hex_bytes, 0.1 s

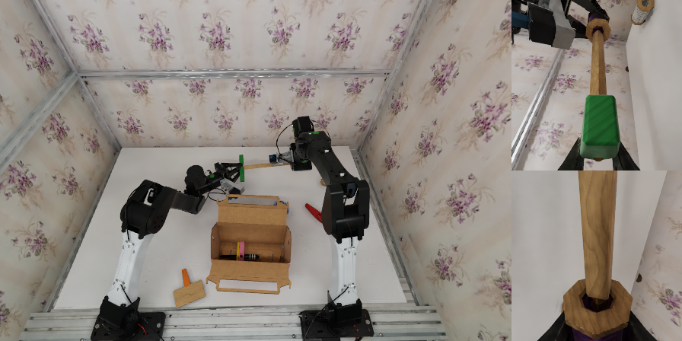R 167 738 666, 0 89 46, -9 -46 88, 42. L -56 758 652, 85 -6 52, 9 100 -4, 26. Camera 885, 1 76 65, 100 -1 0

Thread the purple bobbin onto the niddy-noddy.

82E7FE7FD800800800FFF800800800800800800FFF
